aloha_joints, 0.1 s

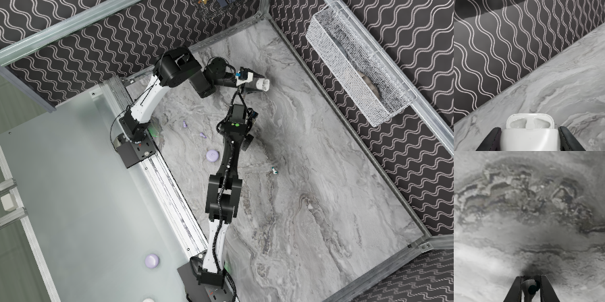R joints 52 139 115 -51 8 25, 349 89 15, 26 10 -96, 42 -91 2, 15. L joints 4 133 55 76 42 18, 518 235 82, 80 -60 -5, -59 -76 -29, 49. Camera 84 -261 1238, 15 26 -95, 87 -50 0
[0.063, 2.320, 0.964, 1.322, 0.729, 0.308, 0.54, 0.908, 2.433, 1.999, -0.887, 0.146, 0.429, 0.17]

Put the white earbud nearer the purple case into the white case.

[0.063, 2.320, 0.964, 1.322, 0.729, 0.308, 0.06, 0.896, 2.290, 1.851, -0.895, 0.199, 0.660, 0.12]
